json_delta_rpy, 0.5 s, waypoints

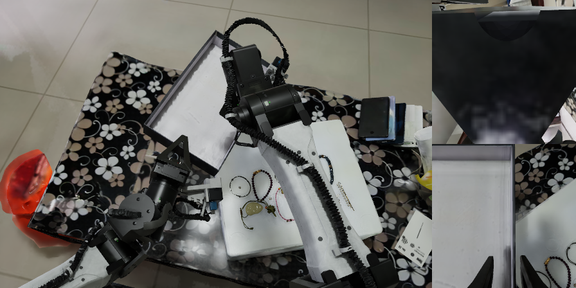R 422 -6 258, 54 8 -84, -25 -94 -25, 30. L 320 112 251, 100 -8 1, 3 26 -96, 38. Camera 63 -19 812, 44 10 -89, 22 -97 0

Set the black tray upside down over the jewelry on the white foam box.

{"right": {"position": {"x": -9.1, "y": -7.9, "z": 17.8}, "rotation": {"roll": -1.6, "pitch": 1.7, "yaw": 0.4}}, "left": {"position": {"x": -1.0, "y": -1.7, "z": -0.8}, "rotation": {"roll": -0.7, "pitch": -0.6, "yaw": -0.9}, "grip": 0.32}}
